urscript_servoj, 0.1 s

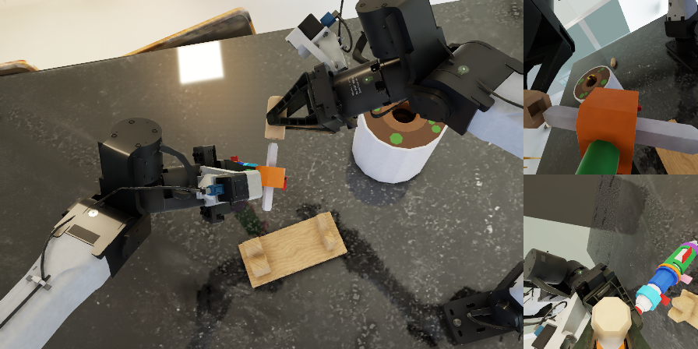R joints 29 87 83 -31 -48 48, 296 -42 326, 12 91 -40, 19 -41 -89, 23. L joints -38 85 62 -6 46 50, 250 -4 262, 3 -94 -33, -88 13 -46, 13. Camera 5 8 844, 39 -2 -92, -24 -97 -8
servoj([0.4994, 1.5165, 1.4417, -0.5477, -0.8334, 0.8361]) # right
rq_move(190) # right
servoj([-0.6700, 1.4895, 1.0892, -0.1016, 0.8054, 0.8806]) # left
rq_move(219) # left

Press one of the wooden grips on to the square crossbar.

servoj([0.5081, 1.5036, 1.4183, -0.5304, -0.8118, 0.8304]) # right
rq_move(255) # right
rq_move(255) # left
